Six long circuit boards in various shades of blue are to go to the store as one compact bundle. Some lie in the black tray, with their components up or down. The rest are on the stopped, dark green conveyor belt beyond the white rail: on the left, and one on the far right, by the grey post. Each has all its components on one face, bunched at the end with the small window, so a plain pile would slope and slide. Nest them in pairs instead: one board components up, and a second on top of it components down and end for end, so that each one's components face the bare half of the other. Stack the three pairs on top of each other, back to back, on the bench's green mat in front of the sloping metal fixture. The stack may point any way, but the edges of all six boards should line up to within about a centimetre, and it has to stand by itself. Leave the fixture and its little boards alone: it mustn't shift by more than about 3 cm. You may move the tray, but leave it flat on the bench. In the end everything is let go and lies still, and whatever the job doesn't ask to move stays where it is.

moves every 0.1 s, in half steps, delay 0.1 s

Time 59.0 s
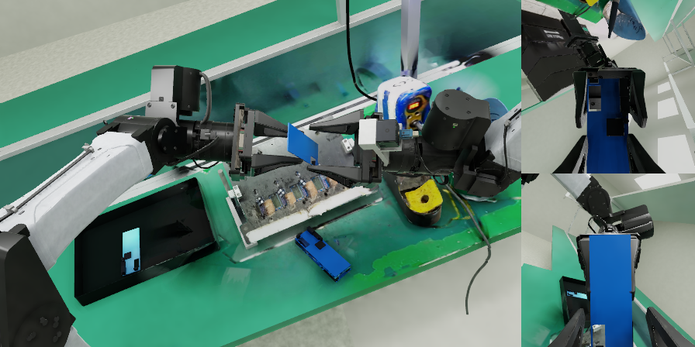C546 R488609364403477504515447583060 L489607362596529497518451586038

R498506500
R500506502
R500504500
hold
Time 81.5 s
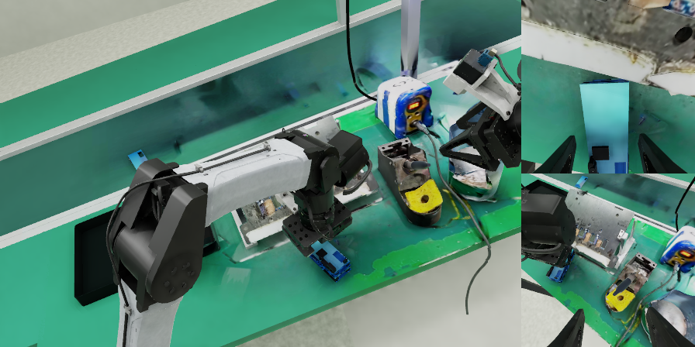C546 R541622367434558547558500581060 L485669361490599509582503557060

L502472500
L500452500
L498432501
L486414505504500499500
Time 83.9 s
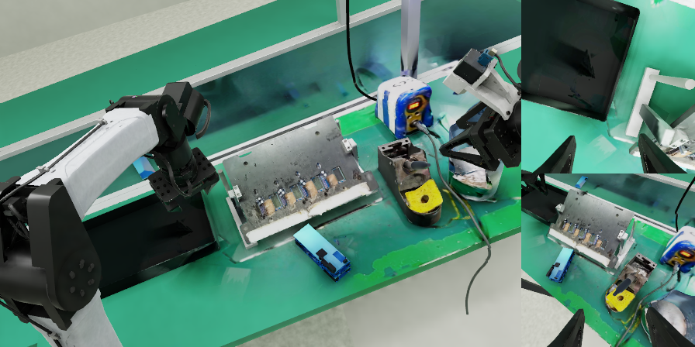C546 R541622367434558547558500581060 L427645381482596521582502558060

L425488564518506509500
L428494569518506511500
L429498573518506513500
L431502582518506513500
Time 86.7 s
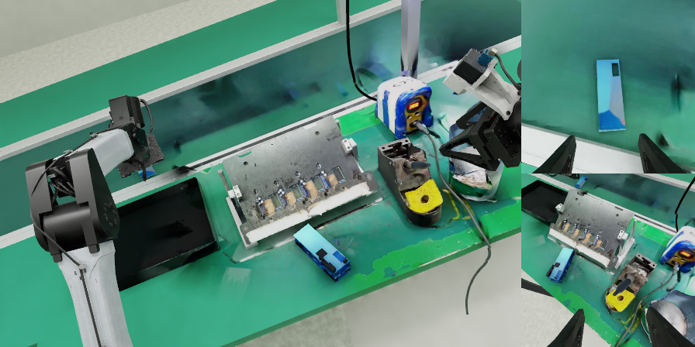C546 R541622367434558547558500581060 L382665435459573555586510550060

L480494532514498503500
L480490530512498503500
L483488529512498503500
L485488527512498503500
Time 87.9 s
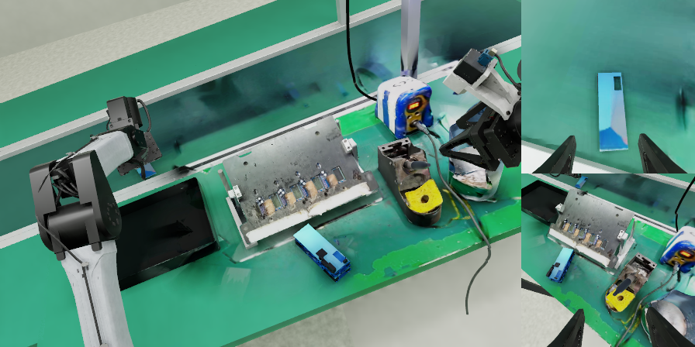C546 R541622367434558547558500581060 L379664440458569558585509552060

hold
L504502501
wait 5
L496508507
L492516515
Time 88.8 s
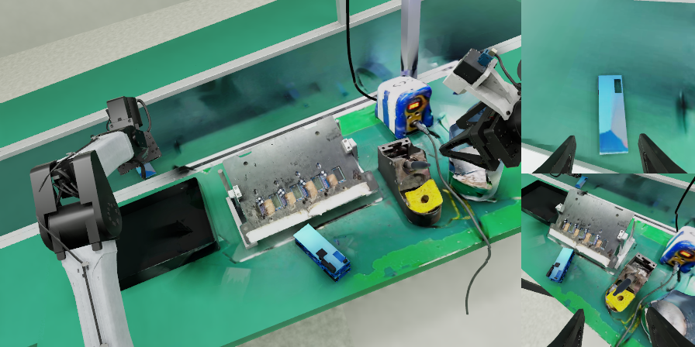C546 R541622367434558547559500581060 L378664440457569559585509552060

L487530521497500497500
L486544523
L489536512495500497500
L486538505493498496500
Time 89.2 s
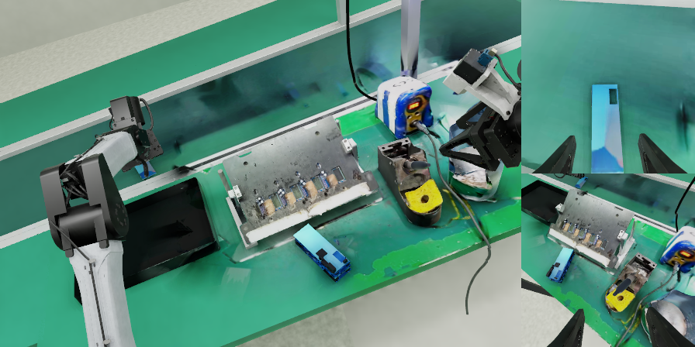C546 R541622367434558547559500581060 L378668445457568560585508552060

L487534503493498496500
L485530511495498497500
L489528502495500497500
L491528496493500496500
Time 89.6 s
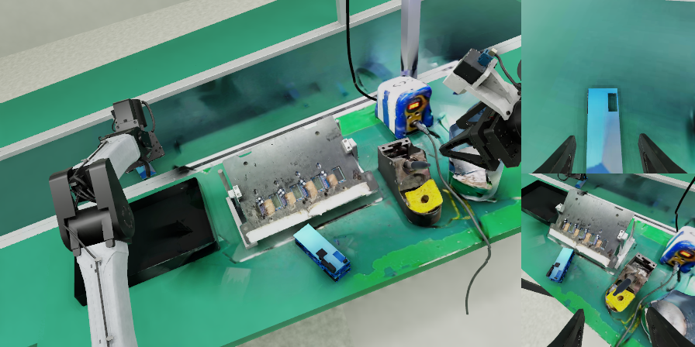C546 R541622367434558547559500581060 L376672448457568559584508553060

L491526494493500496500
L492526500495500497500
L494524499495500497500
L495526497495500497500
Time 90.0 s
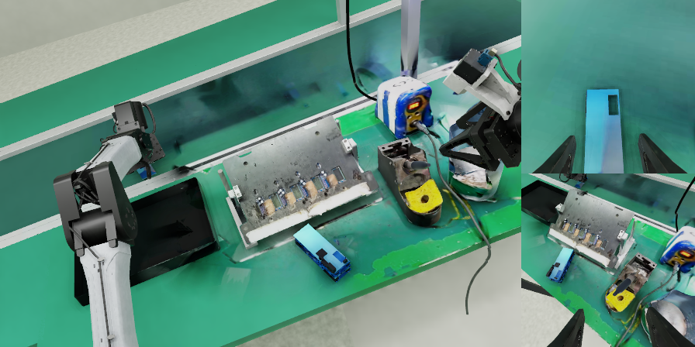C546 R541622367434558547559500581060 L375674449456569558584508553060

L495524497495500497500
L493520496
L493518496
L494516492495500497500
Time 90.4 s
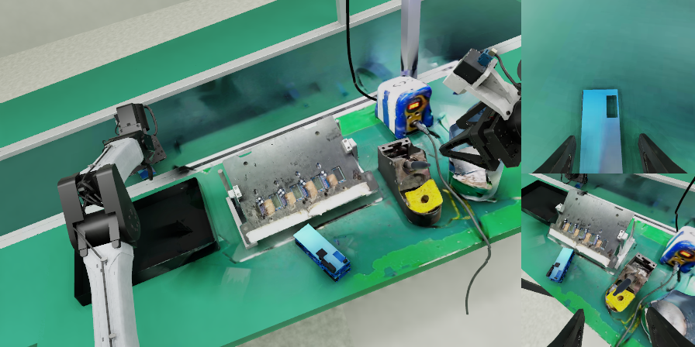C546 R541622367434558547559500581060 L375676450456569558584509553060

L494512492
L496510491
L496510493
L496510493
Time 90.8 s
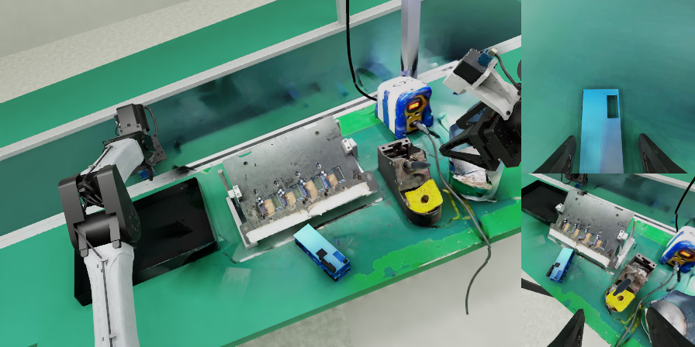C546 R541622367434558547559500581060 L375677450456569558584509553060

L496508493
L498508493
L501506496
L504504499
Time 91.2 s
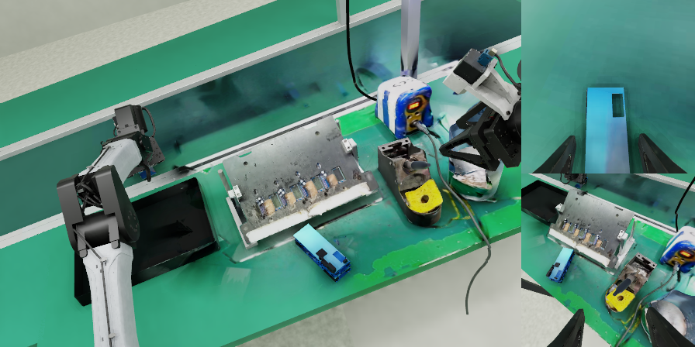C546 R541622367434558547559500581060 L374677449457570557584509553060

L504504499
L504502499
hold
hold
L502502499500500500470
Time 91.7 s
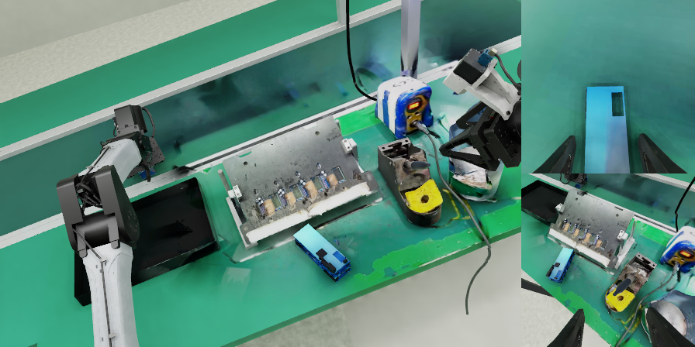C546 R541622367434558547559500581060 L374678449457571557584508553060

L502502500500500500470
L502502500500500500483
L502500500500500500492
L502500500500500500492
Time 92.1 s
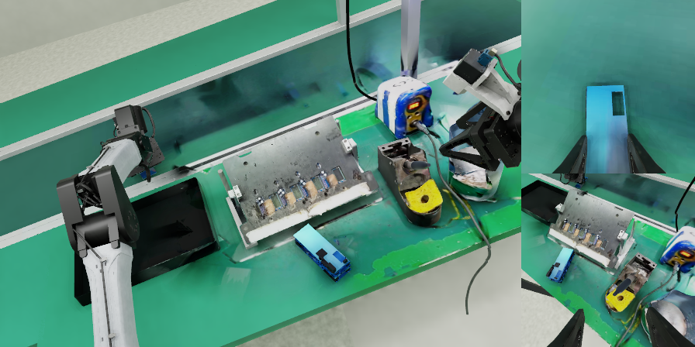C546 R541622367434558547559500581060 L374678449457571556584508553038

L500500500500500500492
L500488502502500500490
L499478504504500501490
L500458508508500502490
L498438510512500503490
L499412514516500502490
L498384518522500503490
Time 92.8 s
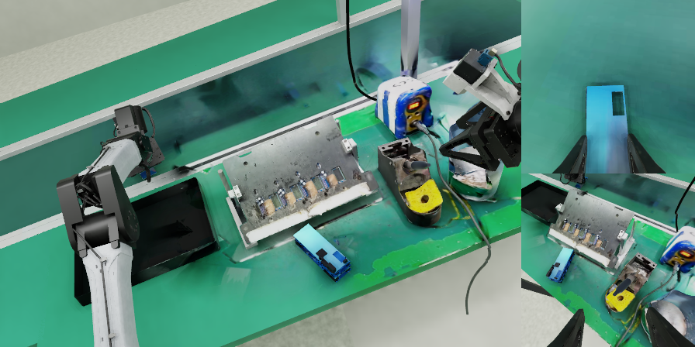C546 R541622367434558547559500581060 L374678449457571557584508553038

L503358515520498503490
L508338510518498502490
L506358510516498502490
L511360497514498501490
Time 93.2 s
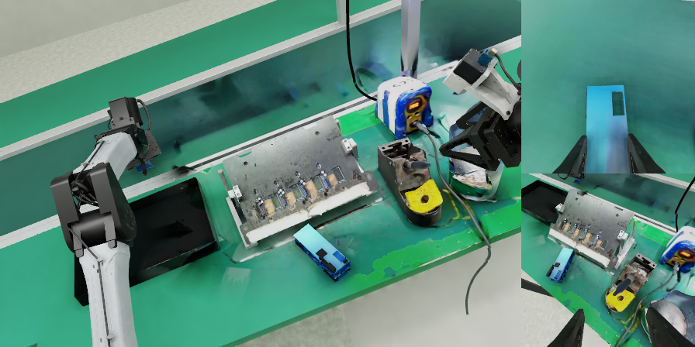C546 R541622367434558547559500581060 L374668449457569558584507554038

L521366480510498502490
L534370463506496501490
L540374452506496501490
L542384444508496502490
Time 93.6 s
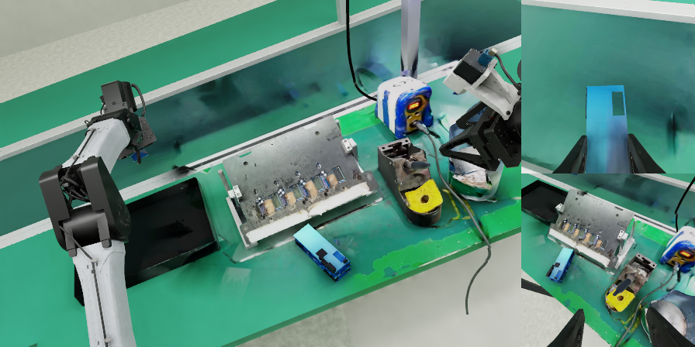C546 R541622367434558547559500581060 L379656445458570558584506554038

L542398438508494502490
L540406438508494502490
L539408442510492502490
L539410440512492503490
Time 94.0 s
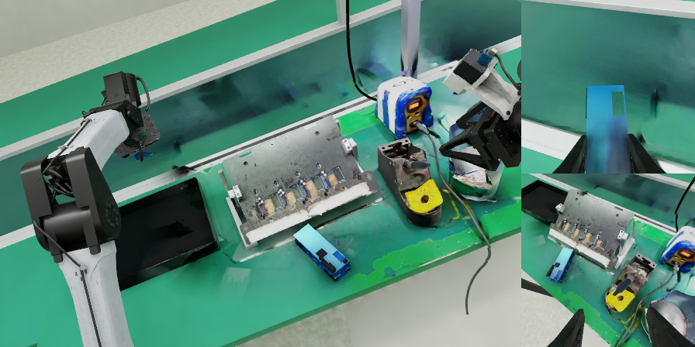C546 R541622367434558547559500581060 L387649435459572556584507554038

L540414438512492503490
L541418434510494502490
L540420436512492503490
L541426434510492502490
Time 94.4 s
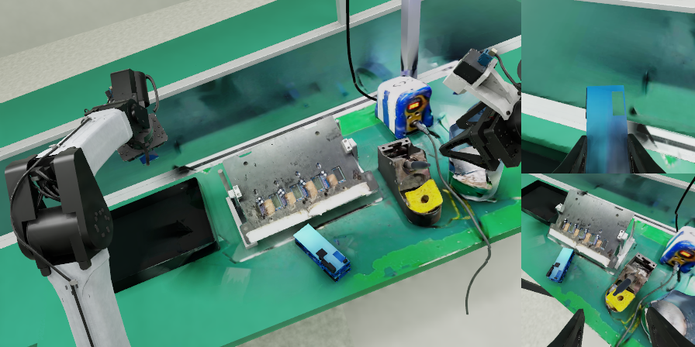C546 R541622367434558547559500581060 L394644426459573555584506554038

L541434432508492502490
L542440430508492502490
L540444427506492501490
L541448426505492503490
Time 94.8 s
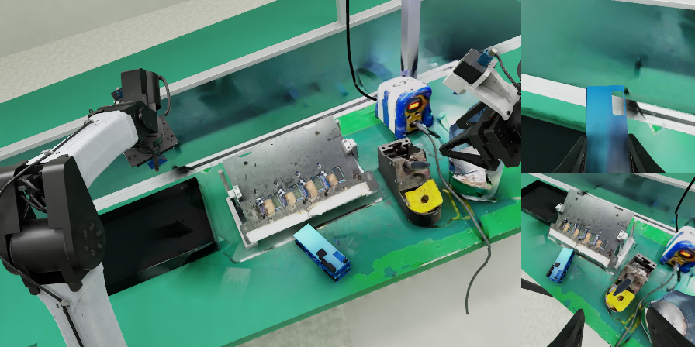C546 R541622367434558547559500581060 L404640414459573555584506555038

L541450426505492503490
L541454424505492503490
L541458426506492501490
L541462426506490501490
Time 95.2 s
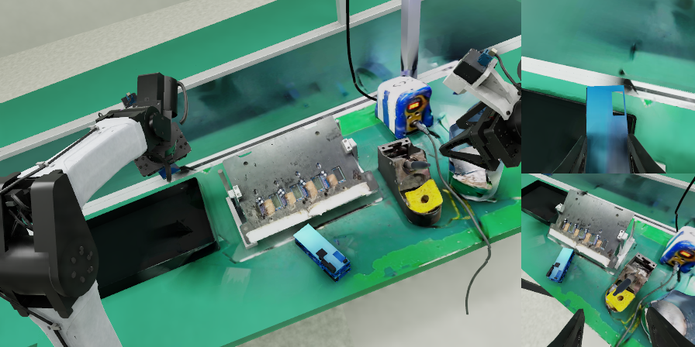C546 R541622367434558547559500581060 L413638405459574554584506554038

L541464426505490503490
L541470426505490503490
L539472423505490503490
L537476425505490503490
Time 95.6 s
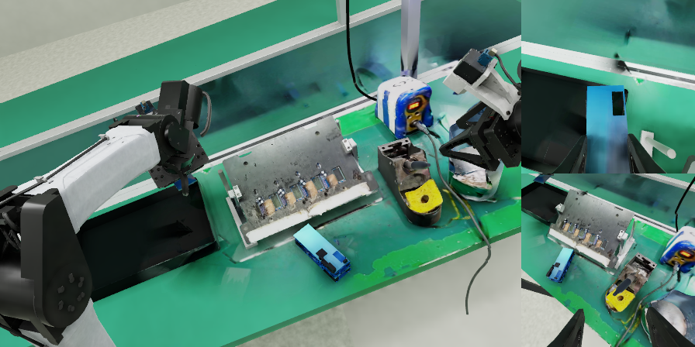C546 R541622367434558547559500581060 L424637393460574554584506555038

L537478425505490503490
L536480427505490503490
L536484427505490503490
L536484427505490503490
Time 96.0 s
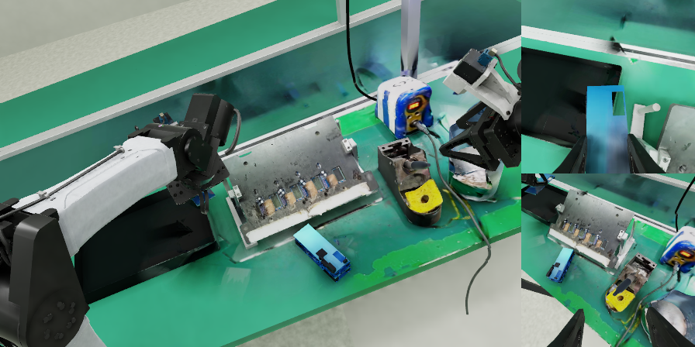C546 R541622367434558547559500581060 L434638383460575553584506555038

L534486426505490503490
L534488428505488503490
L532488428505488503490
L530490427505488505490
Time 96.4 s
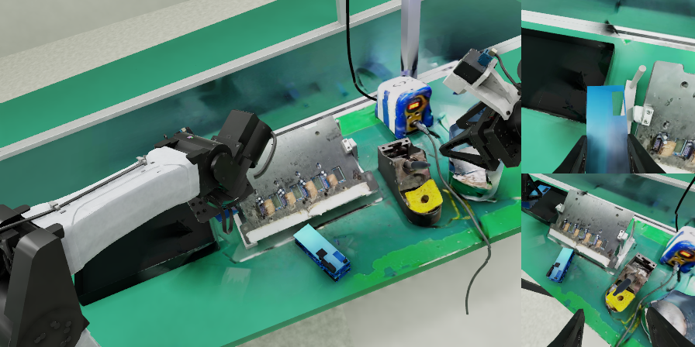C546 R541622367434558547559500581060 L445639373461575553584504555038

L530492427503490505490
L530496429502490507490
L529500431502490507490
L530504435502490509490
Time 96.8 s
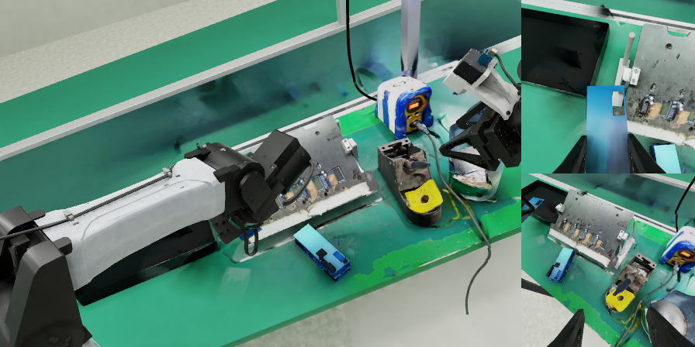C546 R541622367434558547559500581060 L454641362462576553583503555038

L532506438502490509490
L535502443504490509490
L538500447504492507490
L540502452504492507490
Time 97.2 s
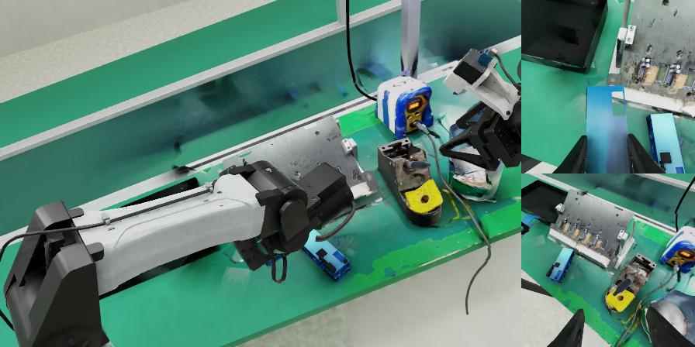C546 R541622367434558547559500581060 L464645352461576552583504556038

L537504458504492507490
L520498470504492507490
L514498477502494507490
L511498482502496507490
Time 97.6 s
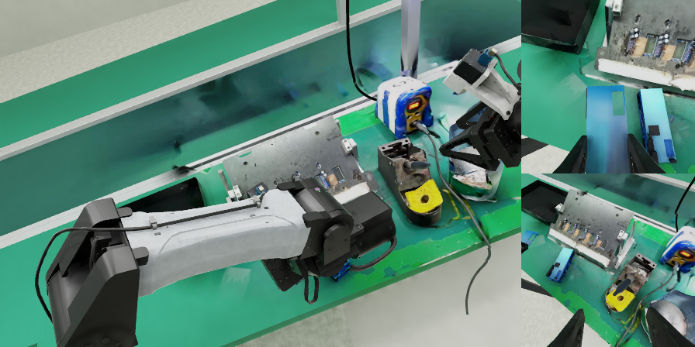C546 R541622367434558547559500581060 L472649346461576552582503557038

L512500486500496508490
L503496488500496508490
L500494490500498508490
L498492491498500508490
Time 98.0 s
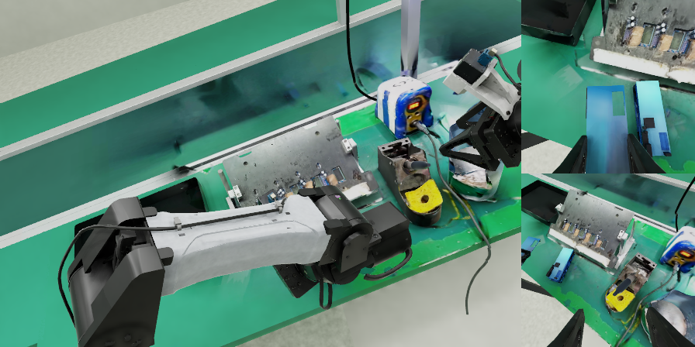C546 R541622367434558547559500581060 L476651345460576552581502559038

L499494494498500508490
L499496494498500510490
L499496496498500508490
L499496496498500508490
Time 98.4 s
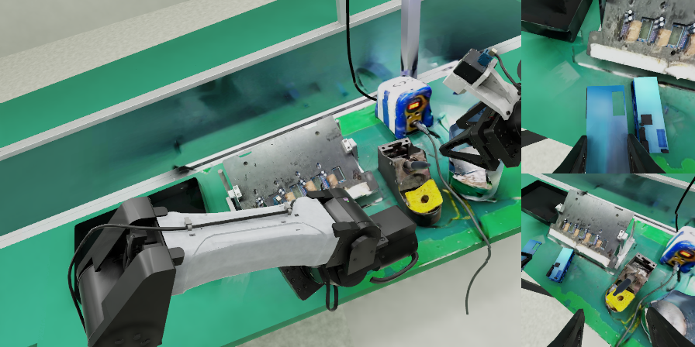C546 R541622367434558547559500581060 L477653345460576552581502559038

L495492497498500508490
L497492497500500508490
L497490497500500508490
L495488497500502508490
